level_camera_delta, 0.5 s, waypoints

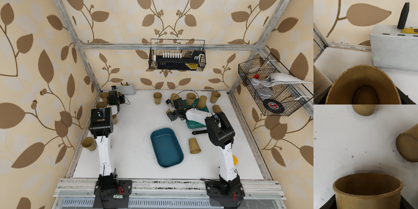R 113 863 608, -27 79 54, 79 -14 60, 64. L -328 829 751, -19 46 87, 98 4 20, 82. Camera 883, 0 78 63, 100 0 0

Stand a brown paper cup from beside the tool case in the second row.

R490450500500499500490 L530470460488513492501
